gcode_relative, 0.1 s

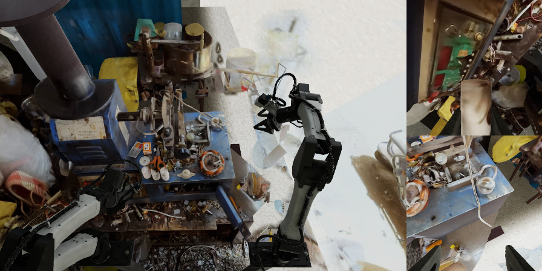R 469 -264 164, 26 71 -65, 94 -35 -1, 68. L 195 309 5, 36 21 -91, -78 -47 -41, 29. Camera -142 -29 933, 57 -1 -82, 0 -100 2

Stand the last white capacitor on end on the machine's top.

T1 G91 G1 X0.0 Y0.0 Z0.0 A0.0 B0.0 C0.0 S67.5
T2 G91 G1 X2.2 Y-10.7 Z4.9 A2.6 B0.8 C-3.2 S18.8
